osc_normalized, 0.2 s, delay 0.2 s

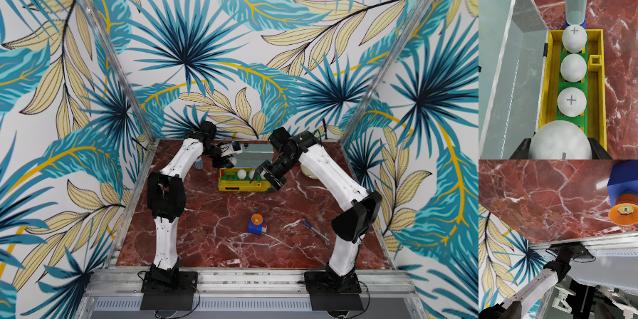R 267 -21 257, -23 61 -76, -64 -68 -35, 58. L 455 82 167, 14 -65 -74, -99 -8 -12, 44. Camera -106 55 889, 62 -1 -78, 0 -100 1

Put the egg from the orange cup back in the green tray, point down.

[0.000, 0.000, 0.000, 0.000, 0.000, 0.000, -0.26, -0.003, 0.000, -0.101, -0.007, -0.008, 0.000, 0.13]
